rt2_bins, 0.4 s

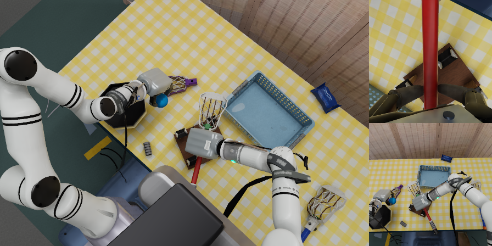R 341 25 172, -3 -18 -98, -45 88 -14, 17, tips -10 80 127, -9 122 133, -15 89 80, -33 88 75, -52 93 72. L 382 248 170, -24 -22 -95, 97 5 -26, 40, tips -7 70 130, -5 133 138, 5 90 80, 22 91 75, 41 97 72. Camera 210 -18 1110, 17 16 -97, 67 -74 0

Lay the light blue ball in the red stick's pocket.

0 128 128 128 128 128 128 255 128 128 128 128 128 128 128 128 128 128 128 128 128 128 128 144 81 160 119 137 138 255 128 128 128 128 128 128 128 128 128 128 128 128 128 128 128
